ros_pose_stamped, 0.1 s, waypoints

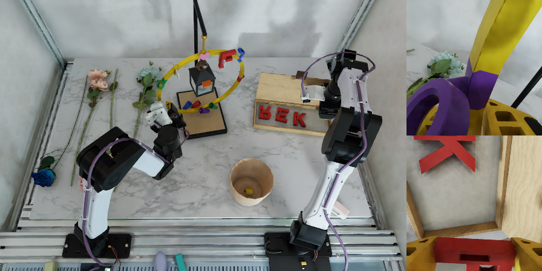R 457 -456 91, 17 -9 -98, 97 -17 18, 58. L 429 111 141, 98 19 3, 17 -91 37, 12. Camera -158 -9 950, 50 -1 -87, -1 -100 1
right_pose: {position: {x: 0.4574, y: -0.4559, z: 0.0907}, orientation: {x: 0.764, y: 0.638, z: 0.035, w: 0.091}}
right_gripper: {position: 0.0578}
left_pose: {position: {x: 0.4289, y: 0.1108, z: 0.1409}, orientation: {x: 0.669, y: 0.197, z: 0.714, w: 0.068}}
left_gripper: {position: 0.0123}

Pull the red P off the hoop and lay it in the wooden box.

right_pose: {position: {x: 0.4440, y: -0.4502, z: 0.0658}, orientation: {x: 0.767, y: 0.641, z: 0.019, w: 0.033}}
right_gripper: {position: 0.0169}
left_pose: {position: {x: 0.4310, y: 0.1168, z: 0.1432}, orientation: {x: 0.666, y: 0.201, z: 0.716, w: 0.061}}
left_gripper: {position: 0.0000}
